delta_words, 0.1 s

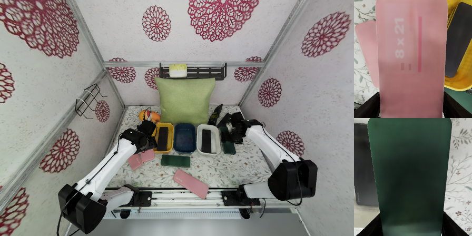R 335 666 360, 1 98 20, 100 1 -9, 70. L -188 630 302, -13 94 31, 94 2 34, 76. Camera 793, 0 77 64, 100 0 0

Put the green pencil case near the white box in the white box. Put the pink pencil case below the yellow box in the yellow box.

R left 60 up 17 away 23 cw 4 close 41 L right 48 up 3 away 62 tipaway 1 cw 14 tipright 2 close 41
